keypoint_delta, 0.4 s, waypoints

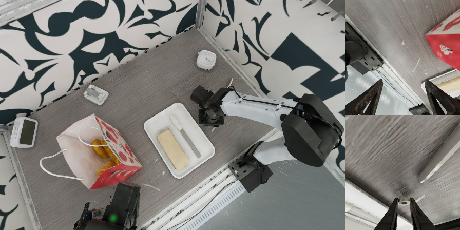R 153 724 203, 3 100 -2, 100 -3 -3, 24. L -144 609 -131, -4 100 -1, 1 1 100, 83. Camera 747, -1 95 32, 100 1 0

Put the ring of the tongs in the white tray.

R448456498504500509489502500 L500500500500500505500500496
